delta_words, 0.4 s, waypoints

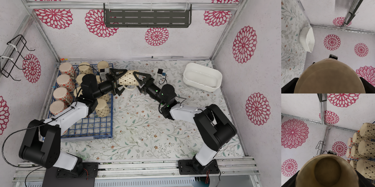R -17 648 493, -76 -15 63, 0 97 24, 78. L -72 650 489, 82 10 57, 1 -99 15, 91. Camera 913, 1 85 52, 100 -1 0

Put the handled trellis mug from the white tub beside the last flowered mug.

R left 1 down 1 away 1 tipaway 0 close 41 L left 3 up 2 away 4 ccw 1 close 41
